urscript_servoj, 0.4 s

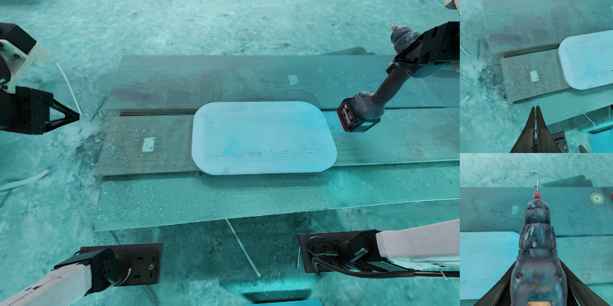R joints -21 102 111 -62 -11 -16, 434 -444 448, 64 -3 -77, -3 -100 1, 54. L joints 9 74 85 -72 14 17, 296 316 430, 50 -16 -85, -21 -98 6, 0. Camera 87 23 685, 42 -4 -91, -5 -100 2
servoj([-0.3749, 1.7787, 1.9390, -1.0738, -0.1952, -0.2749]) # right
rq_move(105) # right
servoj([0.1561, 1.2958, 1.4845, -1.2558, 0.2448, 0.2899]) # left
rq_move(255) # left

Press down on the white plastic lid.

servoj([-0.3344, 1.6390, 1.9276, -1.1110, -0.3575, -0.4447]) # right
rq_move(219) # right
servoj([0.0980, 1.2632, 1.3313, -1.0880, 0.3686, 0.3791]) # left
